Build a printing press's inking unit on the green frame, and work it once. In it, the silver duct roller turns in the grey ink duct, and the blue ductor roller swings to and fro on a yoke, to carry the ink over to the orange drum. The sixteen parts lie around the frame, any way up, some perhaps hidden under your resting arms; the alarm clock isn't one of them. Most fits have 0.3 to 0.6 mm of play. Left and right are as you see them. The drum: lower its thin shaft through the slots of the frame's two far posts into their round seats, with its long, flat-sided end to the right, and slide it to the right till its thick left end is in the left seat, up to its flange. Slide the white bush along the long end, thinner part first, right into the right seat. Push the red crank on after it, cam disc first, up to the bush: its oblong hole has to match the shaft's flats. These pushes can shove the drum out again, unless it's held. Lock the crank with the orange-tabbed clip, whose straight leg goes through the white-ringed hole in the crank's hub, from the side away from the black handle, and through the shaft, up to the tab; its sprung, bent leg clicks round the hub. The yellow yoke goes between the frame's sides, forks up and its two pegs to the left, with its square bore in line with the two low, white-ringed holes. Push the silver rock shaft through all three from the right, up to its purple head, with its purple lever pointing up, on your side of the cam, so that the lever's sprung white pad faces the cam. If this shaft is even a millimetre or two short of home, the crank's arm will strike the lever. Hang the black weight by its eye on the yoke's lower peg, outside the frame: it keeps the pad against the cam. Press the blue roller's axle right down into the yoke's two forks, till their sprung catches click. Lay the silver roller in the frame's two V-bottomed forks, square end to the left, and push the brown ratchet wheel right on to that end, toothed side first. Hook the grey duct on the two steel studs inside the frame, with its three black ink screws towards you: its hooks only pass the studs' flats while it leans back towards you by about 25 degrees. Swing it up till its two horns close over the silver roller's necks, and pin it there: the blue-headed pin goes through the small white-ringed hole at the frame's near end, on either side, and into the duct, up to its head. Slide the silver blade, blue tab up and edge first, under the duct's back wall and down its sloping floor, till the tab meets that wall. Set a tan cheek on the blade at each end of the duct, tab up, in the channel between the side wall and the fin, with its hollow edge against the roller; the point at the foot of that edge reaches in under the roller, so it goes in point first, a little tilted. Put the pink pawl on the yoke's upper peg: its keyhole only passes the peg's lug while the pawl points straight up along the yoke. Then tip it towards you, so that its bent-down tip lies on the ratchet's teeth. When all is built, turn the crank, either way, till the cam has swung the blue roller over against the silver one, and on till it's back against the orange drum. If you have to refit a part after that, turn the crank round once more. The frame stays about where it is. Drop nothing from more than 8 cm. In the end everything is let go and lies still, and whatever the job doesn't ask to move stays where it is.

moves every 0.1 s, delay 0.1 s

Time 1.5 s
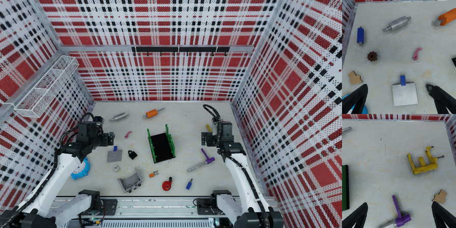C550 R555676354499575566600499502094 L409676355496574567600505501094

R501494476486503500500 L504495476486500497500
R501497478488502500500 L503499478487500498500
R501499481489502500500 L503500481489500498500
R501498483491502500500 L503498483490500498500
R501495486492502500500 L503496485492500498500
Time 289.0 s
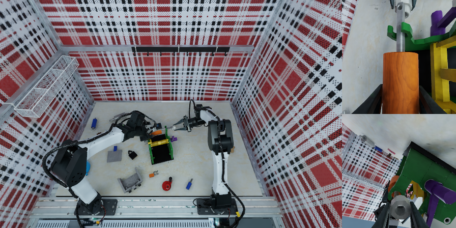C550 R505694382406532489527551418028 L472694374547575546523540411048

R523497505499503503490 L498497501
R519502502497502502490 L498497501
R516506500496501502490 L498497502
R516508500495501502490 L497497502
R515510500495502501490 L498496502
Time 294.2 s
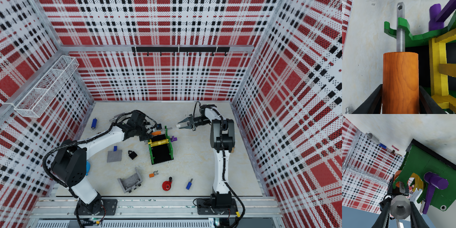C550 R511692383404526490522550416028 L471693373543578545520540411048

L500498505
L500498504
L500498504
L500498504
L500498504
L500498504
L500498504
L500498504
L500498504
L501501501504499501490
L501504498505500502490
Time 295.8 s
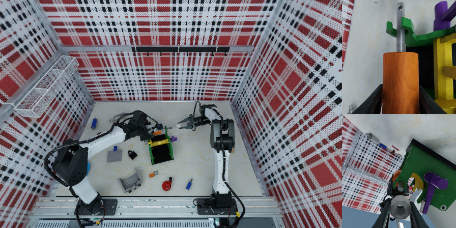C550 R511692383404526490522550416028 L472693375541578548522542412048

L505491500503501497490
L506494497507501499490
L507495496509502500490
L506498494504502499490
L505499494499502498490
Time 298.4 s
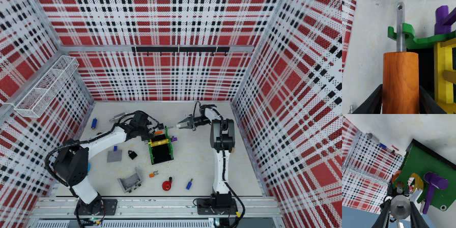C550 R511692383404526490522550416028 L473693375540577549522544413048

L506494501498502496490
L507493501503502497490
L508494500506503498490
L509495499509503499490
L507497498505503498490
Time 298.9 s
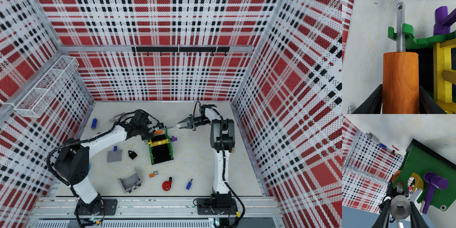C550 R511691383404526490522550416028 L473693375539578548522543412048

L507499497500503497490
L507499498495503496490
L508499498493503495490
L509497499496503496490
L508497499501503497490
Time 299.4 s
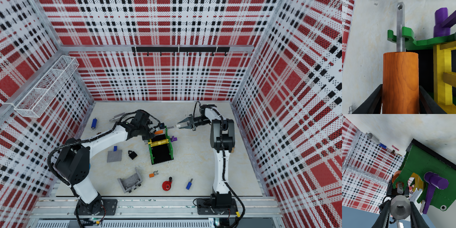C550 R511691383404526490522550416028 L475693375541578547522542412048

L504497498502502498490
L504497498502502498490
L502497499502501498490
L502497499502501498490
L502497499502501498490
L502497499502501498490
L502497499502501498490
L502498500502501498490
L502498499
L502498500
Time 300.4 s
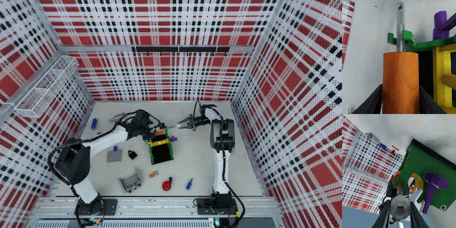C550 R511691383404526490522550416028 L475693375541578548522542412048

L502498499
L502498499
L502498499
L502498500
L502498499
L502498499
L502498500
L502498500
L502498500
L502498500
L502498500
L502498500
L502498500
L502498500
L502498500
R499503501497501498490 L502498500
R498506502495501496490 L502498499
R497506500497501496490 L502498500
R497506498500500497490 L502498500
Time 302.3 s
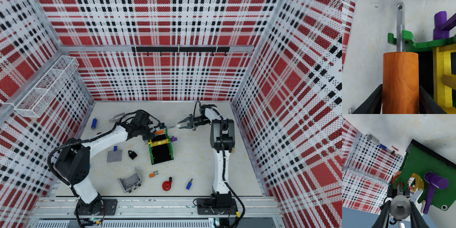C550 R511692384404527491522548415028 L475693375541577548522543412048

R496502498504500500490 L502499500
R495500498506500502490 L502498500
R494502499502500501490 L502498500
R494502500498500501490 L502499500
R494502500497500501490 L502499500
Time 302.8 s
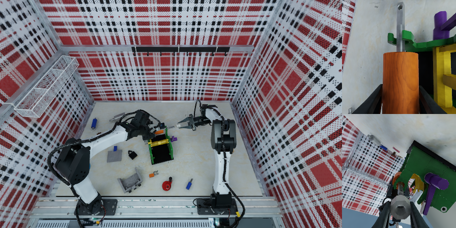C550 R511691384404528493521551417028 L475693375541577548522543412048

R494502499 L502499500
R494502499 L502498500
R494503499 L502499500
R494503499 L502498500
R494502499 L502498500
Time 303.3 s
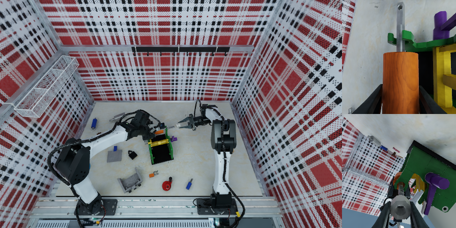C550 R511691384404528493521550416027 L475693375541577548522543412048

R494502499 L502498500
R494502498 L502498500
R494503498 L502498500
R494503498 L502498500
R494502498 L502498500
R494502498 L502499500
R494502498 L502499500
R494503498 L501499500
R494502498
R494502498
R494502498 L501499500
R494503498 L502499500
R494502498 L502499500
R495503498 L501499500
R495502498 L501499500
R495502498 L501499500
R494502498 L502499500
R494502498 L502499499
R495502498
R494502498
R494502498
R493503497
R493503497
R493503497
R493502496
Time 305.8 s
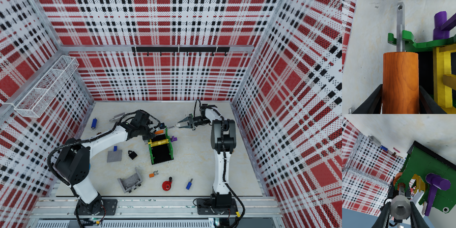C550 R511691384404528493521550416028 L475693375542577548522543412048

R493502496
R493502496
R493502496
R494503496
R494503496
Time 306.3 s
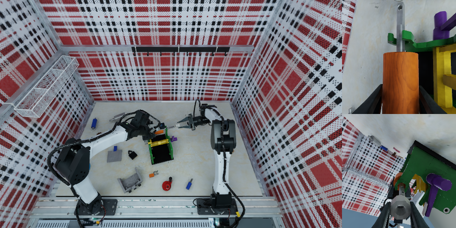C550 R510691384404528493521550416027 L475693375542577548522543412048

R495503497
R495502497
R495502497
R495502497
R495502497
R495502497
R495502497
R495502497
R495502497
R496502497
R498501498
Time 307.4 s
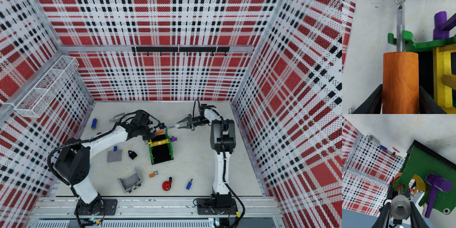C550 R509692383404528492522550416028 L475693375542577548522543412048

hold
hold
hold
R499499500
R498499500
R498499500
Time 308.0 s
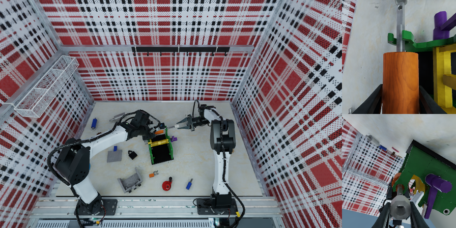C550 R509692383404528492521549416028 L475693375542577548522543412048

R498498499
R497498499
R498498499
R497498500501499500490
R498498500
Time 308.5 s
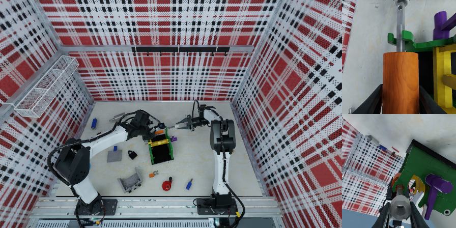C550 R508692383404528492521549416027 L475693375542577548522543412048

R497498500
R498498500
R498498500
R498498500
R497498500
R497498500
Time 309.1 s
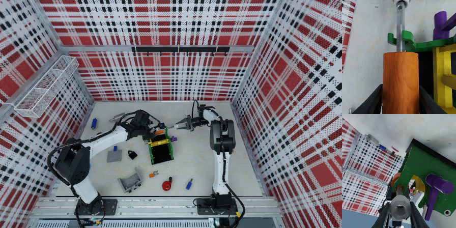C550 R508692383404528491522549416028 L475693375542577548522543412048

R497498500
R498499499
R498499499
R498499498
R498498499
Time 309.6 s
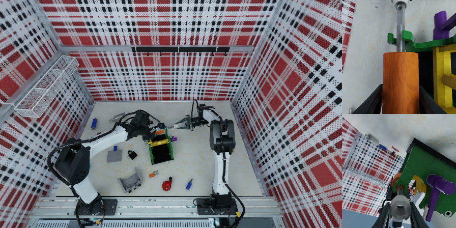C550 R507692383404528492522550416028 L475693375542577548522543412048

R498499499
R498498499
R498498499
R498498499
R498498499
R498498499
R498498499
R498498499
R498498499
R498498499
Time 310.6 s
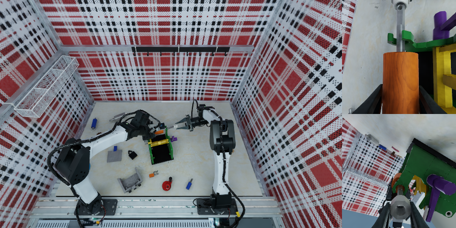C550 R507692383404528492522549416028 L475693375542577548522543412048

R499499499
R499499499
R499499499
R499499499
R499498499
R499498499
R499498499
R499499499
R499499499
R499499499
R499499499
R499498499
R499499499
R499499499
R497499499497500500490
R496499499493499499490
R495499498497499500490
R494499498501499502490
R494500499505500504490
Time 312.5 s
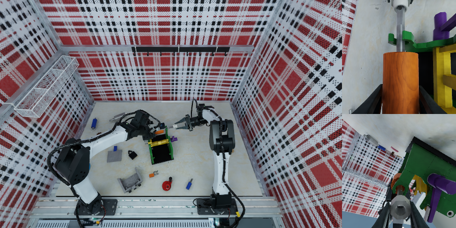C550 R506692382405529490523549416027 L475693375542577548522543412048

R496500499508501504490
R497499501503501502490
R495499501496500501490
R494500501491500500490
R494500501488500499490
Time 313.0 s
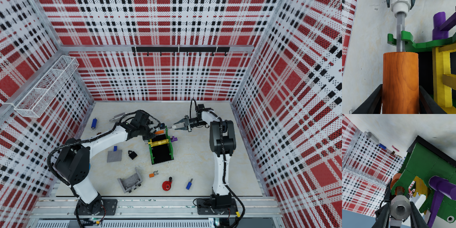C550 R504691382405529492523552418027 L475693375543577548521543412048

R494500500493500501490
R493501499498500504490
R492501499503500506490 L498500500
R493501499507500506490 L498500500
R495500501502500503490 L498500500
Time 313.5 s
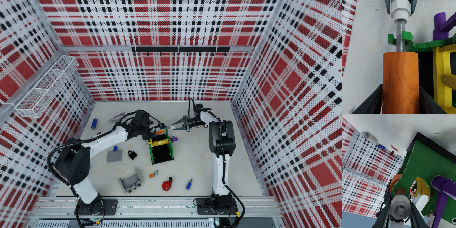C550 R502692381404528492522552418027 L475693375543576548521543412048

R495500501496500501490 L498500501
R496500501494500501490 L498500501
R497500501495500501490 L498500501
R497500502497499501490 L498500501
R498500502 L498500500
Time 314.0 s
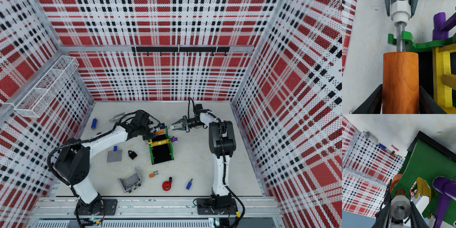C550 R501691381404528492522551417027 L475693375543576548521543412048

R498500502 L498500500
R498500501498499502490 L498500500
R498501501498499503490 L498500500
R498501501498499503490 L498500500
R498501501498499503490 L498501500
R498501501498499503490 L498500500
R498501501498499503490 L498500500
R498500501498499503490 L498500500
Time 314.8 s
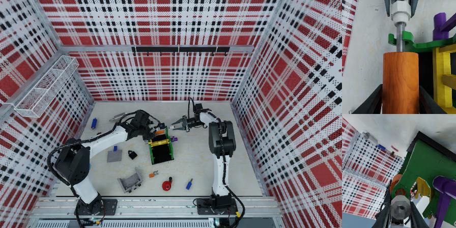C550 R501691381405530492523550416028 L475693375543576548521543412048

R498501501499499503490 L498500500
L498501500
L498500500
L498500500
L498501500
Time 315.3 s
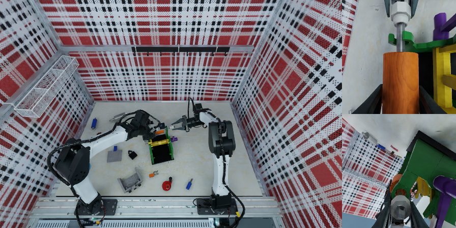C550 R501691381405529491523550416028 L475693375543576548522543412048

L498501500
L498500500
L498500500
L498500500
L498501500
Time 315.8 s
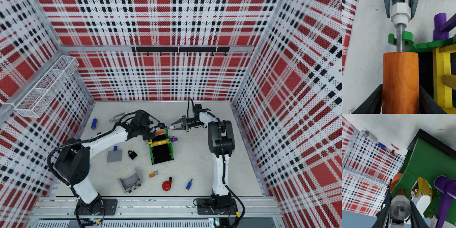C550 R501691381404527491522550416028 L475693375543576548522543412048

R499500501497500499490 L498501500
R498500501493500498490 L498500500
R498500500497501499490 L498500500
R498501499502501500490
R498501498506501501490
R498500498510501500490
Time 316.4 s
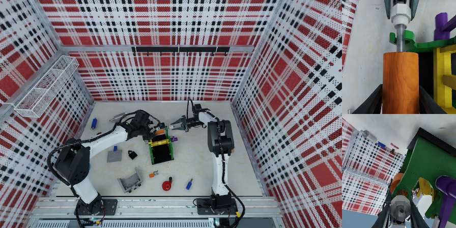C550 R500692381403524490521548415028 L475693375542577548523543413048

R497498498505501498490
R497498498499501496490
R496498498494501495490
R496498497492500494490
R495498498497500495490
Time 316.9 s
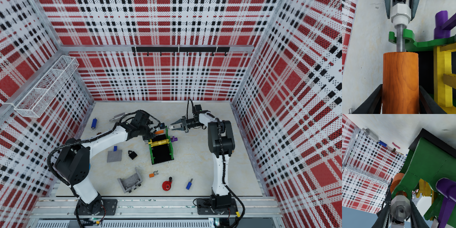C550 R500692381403524491520549415028 L475693375542577549522543413048

R494499497502500497490
R493499497506500499490
R493499496509500500490
R494497497505500498490
R493496497500500496490 L502499501
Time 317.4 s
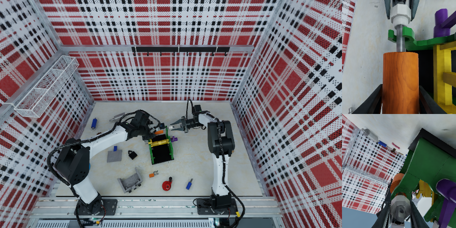C550 R499692381403523491520551416028 L474693375541578548522543412048

R494496497498500495490 L502499501
R494497498499500495490 L502499501
R495497498500500496490
R496497498500500496490
R497497499500501496490
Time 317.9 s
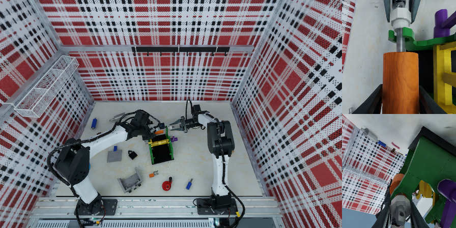C550 R498692380403524491521550416028 L474693375541577548522543412048

R497497499500501497490
R498497499501501497490
R498497498501500496490
R498497498501500496490
R498497499501500497490
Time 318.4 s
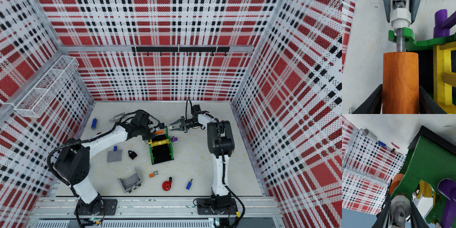C550 R498692380403524491520549415028 L475693375541577548522543412048

R498497499502500497490
R498497499502500497490
R498497499502500497490
R498497499502500497490
R498497499502500497490
R498497499502500497490
R498497499502500497490
R498497499502500497490
R499498499502501497490
R500498500
R502498500
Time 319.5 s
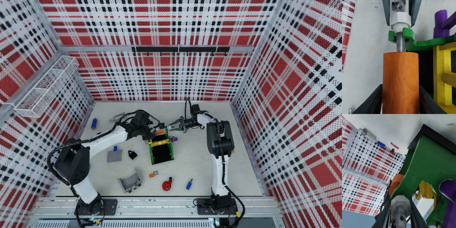C550 R497692380404526490522549416028 L475693375542577548522542412048

R503499500
R504499500
R503499501
R503499501
R498501498497501498490
R493503496493500497490
R490503492496499499490
R488502490499498500490
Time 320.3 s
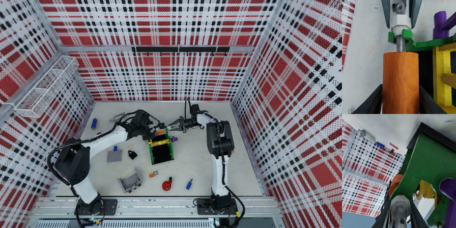C550 R496692380404526489522546414028 L475693375542577548522542412048

R488501489502498501490
R486497487505497504490
R485494485508495506490
R485493487502496505490
R486493488496496503490
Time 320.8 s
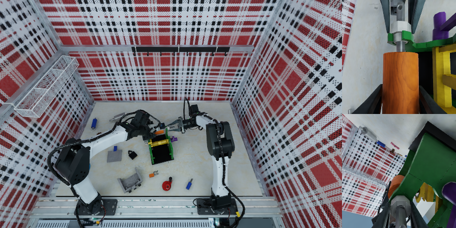C550 R494692379404526491522553418027 L475693375542577548522542412048

R486494488494496502490
R486494488495495503490
R486494488496495503490
R486494488497495503490
R486494488497495504490
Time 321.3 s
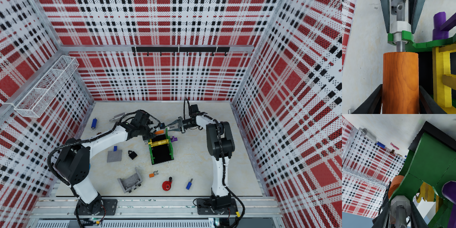C550 R494692379404527491522551417027 L475693375542577548522542412048

R486494488498495504490
R486494488498495504490
R486494488497495504490
R489495490498496503490
R491495492499497503490
R493496494499497502490
R495497496499498502490
R497498497500499501490
R499498499
R499498499501499501524
R499498499501499501524
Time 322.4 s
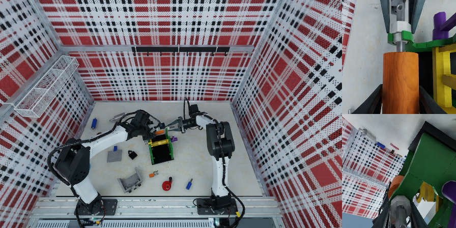C550 R494692379404528491522550417029 L475693375542577548522542412048

R499498499500499501521
R504501502
R508503505
R509504506500503499500
R509504506501503499500
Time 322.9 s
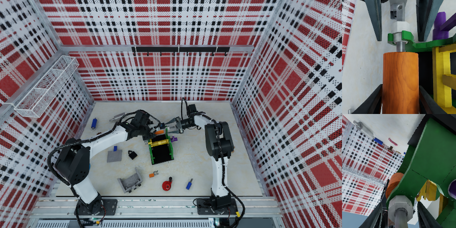C550 R491690377404526488524551417050 L475693375542577548522542412048

R509504506500503499500
R509504506501503499500
R509504506501503499500
R509504506501503499500
R509504506501503499500
R509505506500503499500
R508505505
R507504504
R507504504
R507504504
R507504504
R507505504
R507504504
R506504503
R505504503
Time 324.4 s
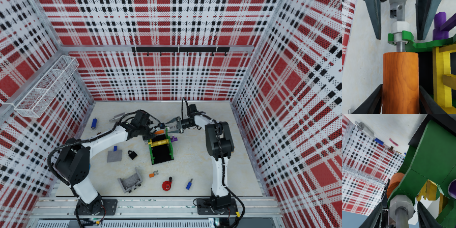C550 R492690378404526488524551417050 L475693375542577548522542412048

R505504502
R505504502
R504504502
R505504502
R505504502
R504505502
R505504502
R505505502
R505504502
R505504502
R504504502
R504505502
R505504502
R515502503
R526498504
R532496505
R532497505
R526502497497500498500
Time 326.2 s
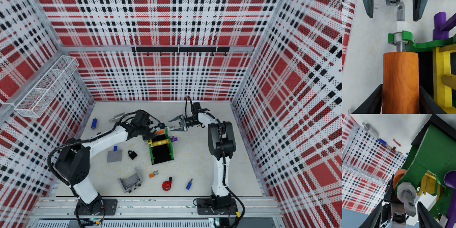C550 R500685381404526492522557420050 L475693375542577548522543412048

R521506491495499497500
R513495479499498492500
R508481471505498487500
R505469461510498482500
R506459454514498479500
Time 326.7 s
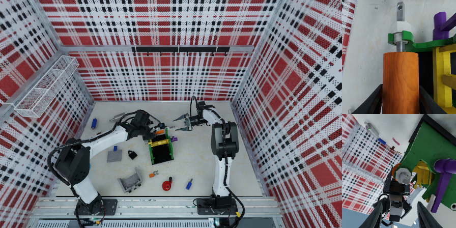C550 R505679375406533492527558423050 L475693375542577548522543412048

R504465449515498477500
R504478447513498475500
R507495450509500475500
R509502456507501476500
R511507465505502478500
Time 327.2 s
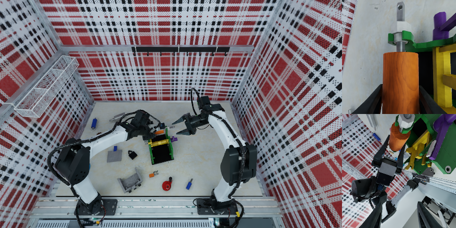C550 R504661354416554499544567440050 L475693375542577548522543412048

R512510466505502479500
R512512464506503478500
R512513466505503480500
R513513466507503479500
R515516467508503478500
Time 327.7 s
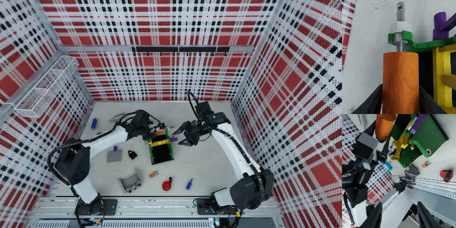C550 R505658338427568505558565450050 L475693375542577548522543412048

R515520472506503480500
R516524472507503479500
R516527473508502477500
R514526479507502480500
R514528482509502479500
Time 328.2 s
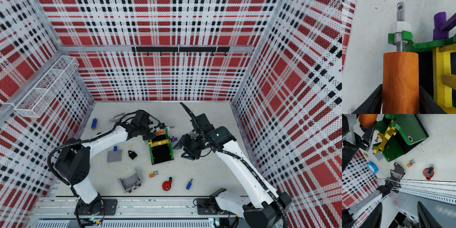C550 R507662321441580509573558463050 L475693375542577548522543412048

R513533483510501477500
R509538481512498476500
R506537485514497477500
R504536492516497478500
R500534496518496479500
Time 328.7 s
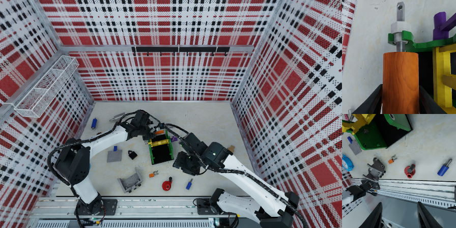C550 R507674307460591511589542480050 L475693375542577548522543412048

R497532498519495481500
R494531498520494482500
R492530498520493483500
R491528498521492485500
R491526498522492487500
